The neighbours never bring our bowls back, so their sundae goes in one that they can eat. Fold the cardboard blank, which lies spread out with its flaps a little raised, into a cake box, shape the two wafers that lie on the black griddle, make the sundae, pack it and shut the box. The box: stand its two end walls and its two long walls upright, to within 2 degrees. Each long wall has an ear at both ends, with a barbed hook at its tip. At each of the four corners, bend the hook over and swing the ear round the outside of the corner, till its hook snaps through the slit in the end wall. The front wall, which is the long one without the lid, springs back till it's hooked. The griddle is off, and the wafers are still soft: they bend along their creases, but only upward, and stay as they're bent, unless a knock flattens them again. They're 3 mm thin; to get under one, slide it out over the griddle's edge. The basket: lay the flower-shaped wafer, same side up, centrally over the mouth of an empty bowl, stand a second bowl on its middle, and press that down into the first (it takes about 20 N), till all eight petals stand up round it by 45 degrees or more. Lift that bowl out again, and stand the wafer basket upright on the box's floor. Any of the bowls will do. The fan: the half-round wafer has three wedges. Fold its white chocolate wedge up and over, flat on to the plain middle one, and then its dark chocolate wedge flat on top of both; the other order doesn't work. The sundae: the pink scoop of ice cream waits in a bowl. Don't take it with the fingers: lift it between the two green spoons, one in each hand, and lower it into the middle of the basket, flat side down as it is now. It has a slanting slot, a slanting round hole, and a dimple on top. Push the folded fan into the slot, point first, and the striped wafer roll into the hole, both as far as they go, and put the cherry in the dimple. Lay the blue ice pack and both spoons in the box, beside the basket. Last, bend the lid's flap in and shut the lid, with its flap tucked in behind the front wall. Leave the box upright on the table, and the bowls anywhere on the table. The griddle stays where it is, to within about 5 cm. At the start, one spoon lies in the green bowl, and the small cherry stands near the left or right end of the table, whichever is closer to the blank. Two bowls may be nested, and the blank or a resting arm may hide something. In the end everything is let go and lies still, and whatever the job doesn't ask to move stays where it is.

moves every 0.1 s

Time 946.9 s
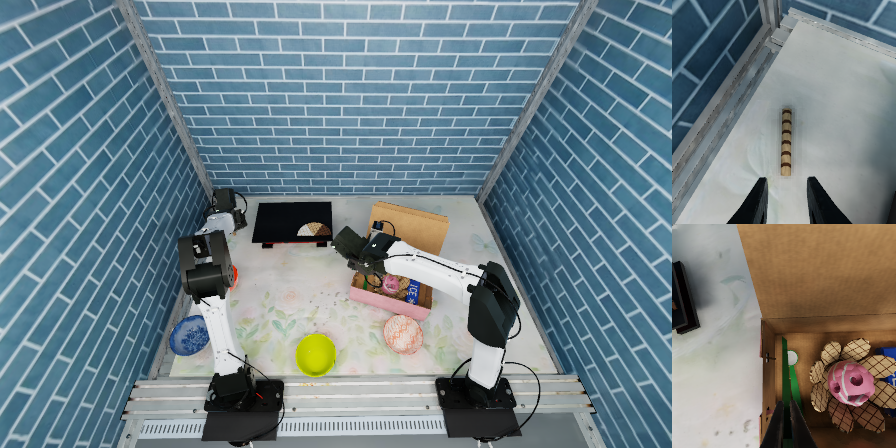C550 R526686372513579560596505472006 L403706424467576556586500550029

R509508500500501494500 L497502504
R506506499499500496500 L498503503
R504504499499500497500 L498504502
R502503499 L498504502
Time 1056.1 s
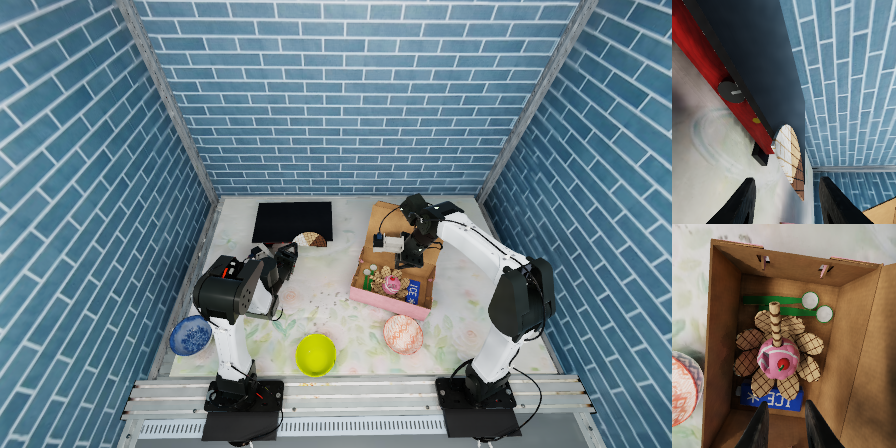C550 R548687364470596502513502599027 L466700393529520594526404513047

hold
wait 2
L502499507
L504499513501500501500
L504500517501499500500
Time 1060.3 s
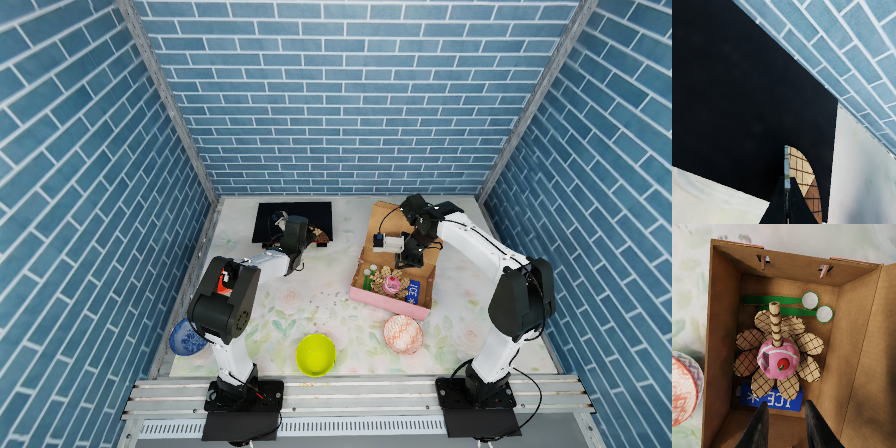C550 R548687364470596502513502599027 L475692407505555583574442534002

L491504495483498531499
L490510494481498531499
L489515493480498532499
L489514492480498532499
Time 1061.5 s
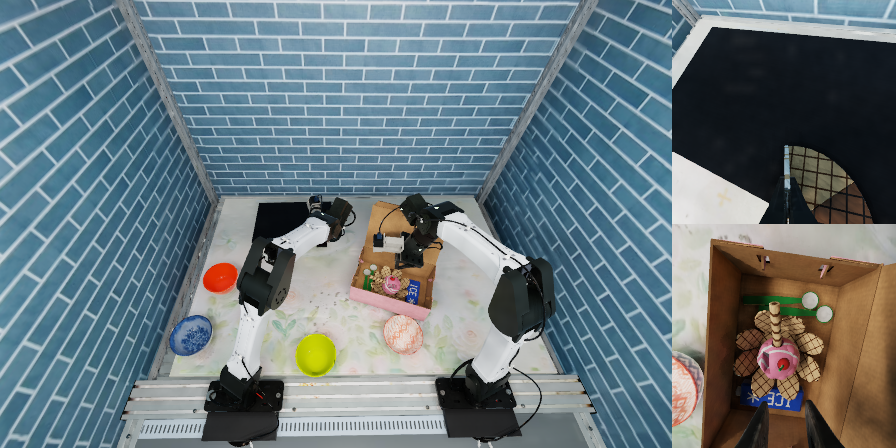C550 R548687364470596502513502599027 L479697410456568559589523540002

L484499488483499534499
L484499488483499534499
L483501487483498533499
L482503486483498532499
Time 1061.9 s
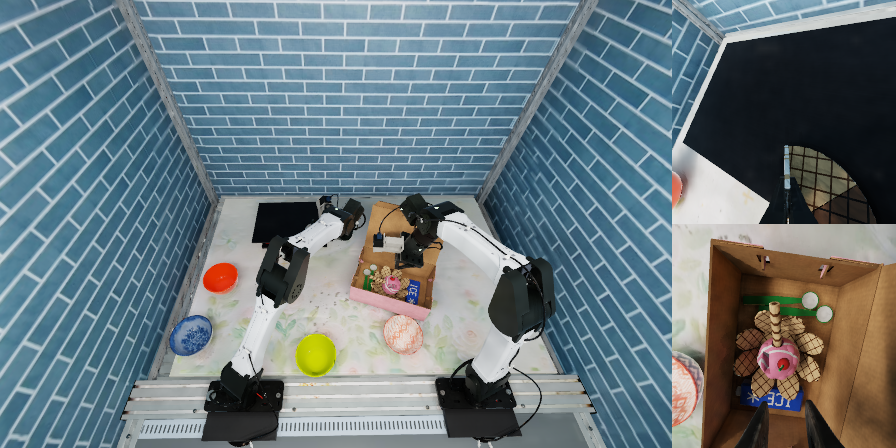C550 R548687364470596502513502599027 L480698411442562553581545537002

L481504485485498528499
L480503484488498521499
L481502484490498515499
L484502486491498510499
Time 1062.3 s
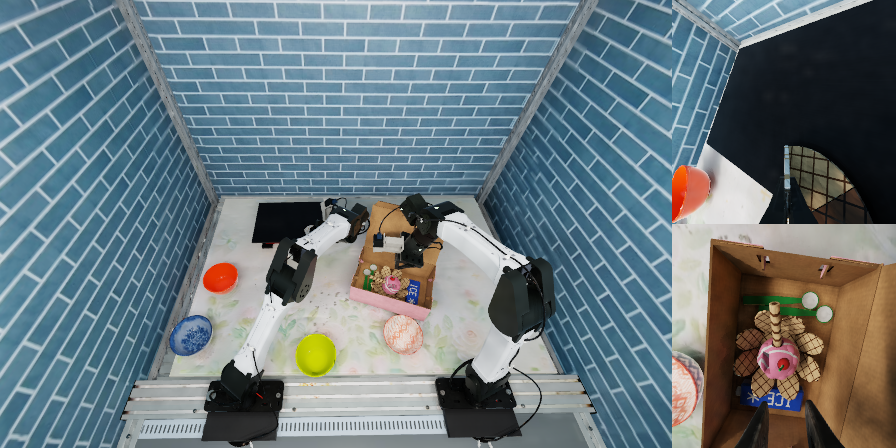C550 R548687364470596502513502599027 L480698410432555549573561532002

L486501489493498508499
L487501491495498507499
L488501492495498507499
L488501492495498507499
L488501492495498507499
L488501492495498507499
L488501492495498507499
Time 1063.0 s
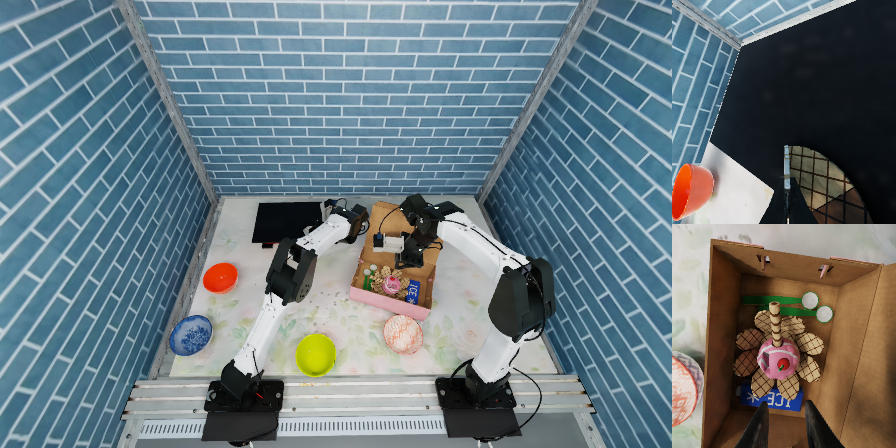C550 R548687364470596502513502599027 L479698409431554549572562532002

L488501493495498507499
L490500493495498506499
L491500494496499505499
L491500494496499504499
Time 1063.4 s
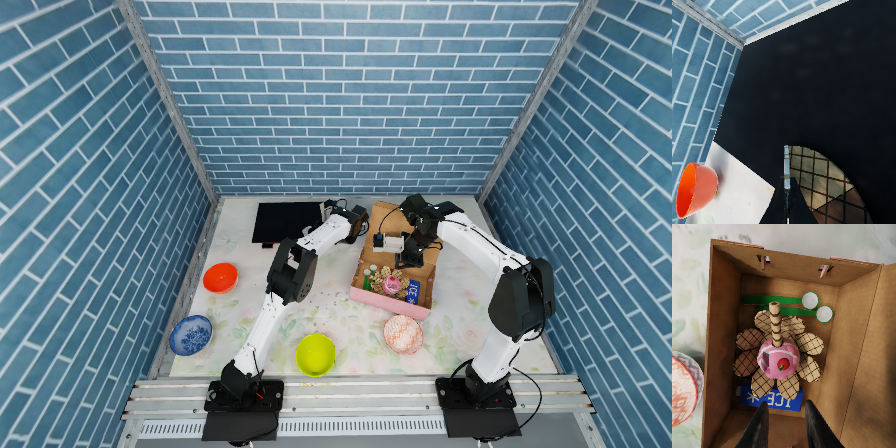C550 R548687364470596502513502599027 L478699409430553548570564532002

L491500494496499504499
L491500494496499504499
L491500494496499504499
L491500494496499504499
L491500494496499504499
L491500494496499504499
L492500494496499504499
L493500496497499503499
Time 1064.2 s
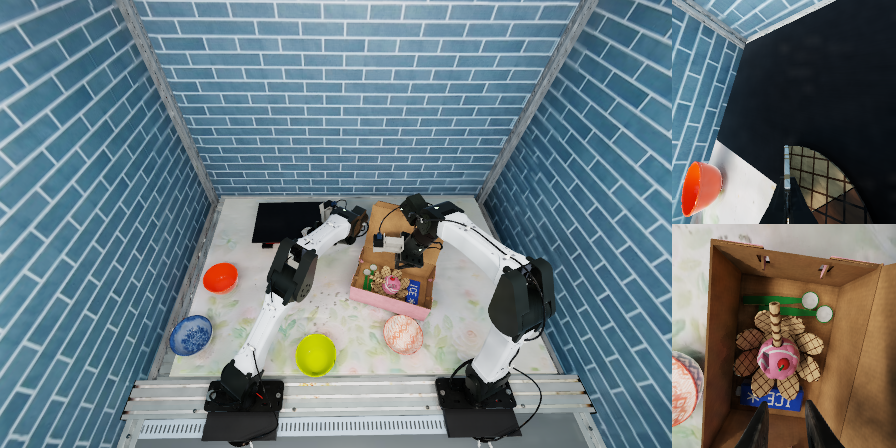C550 R548687364470596502513502599027 L477699408429553547569566530002

L495500497
L496500499
L497500499
L497500500
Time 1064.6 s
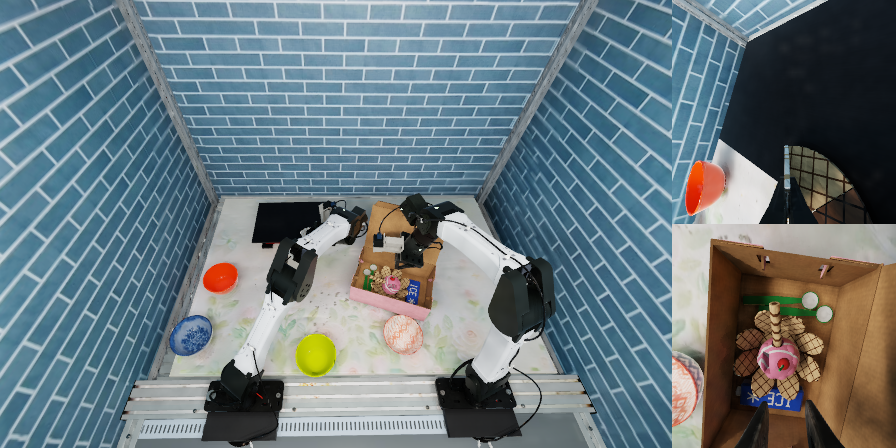C550 R548687364470596502513502599027 L477699407428552546568567530002

L498500500
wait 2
L497500500500499501514
L495500500500498501513
L495500500500498501510
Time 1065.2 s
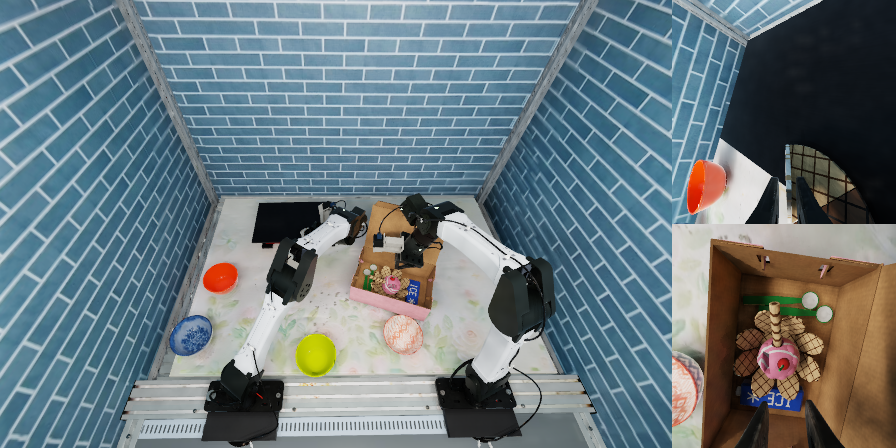C550 R548687364470596502513502599027 L476699407428552545567568530014

L497499501
L505493498
L513488495501500499500
L519484492
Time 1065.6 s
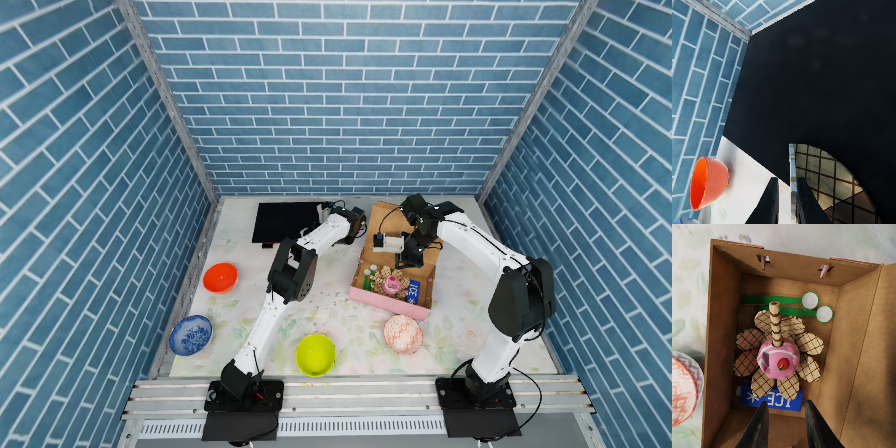C550 R548687364470596502513502599027 L475699407426552543566568531014

L521483489
L511486488501502492500
L499488490502503484500
L492487492503503477495
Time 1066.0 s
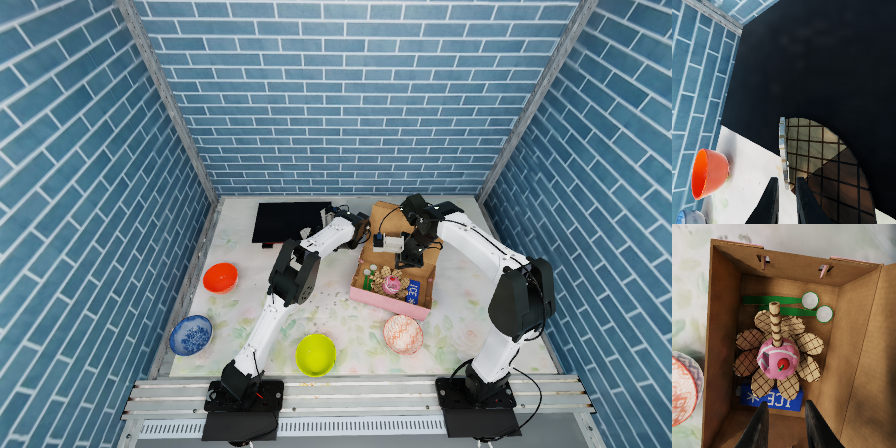C550 R548687364470596502513502599027 L477700400429556542569568526013

L496471504510503470495
L502465513515504467500
L507472513514506467500
L508482514512508468500
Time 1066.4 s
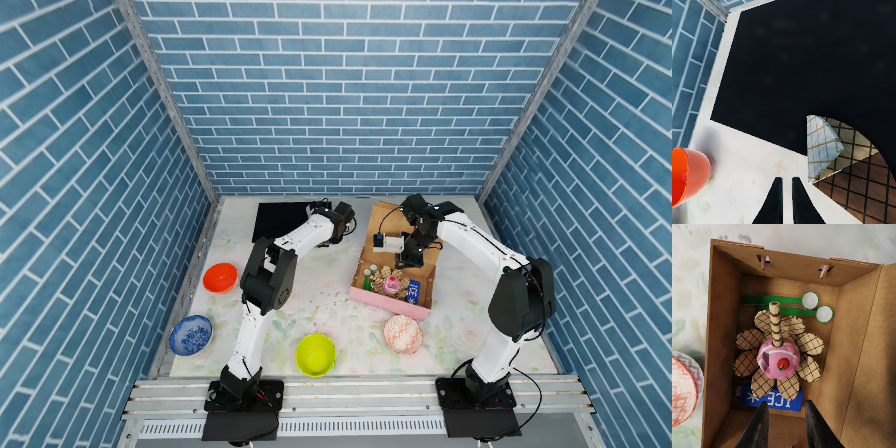C550 R548687364470596502513502599027 L473695399442568545582549530008

L508487517511509469500
L507487521511509469500
L507484523513509469500
L510483524513509470493
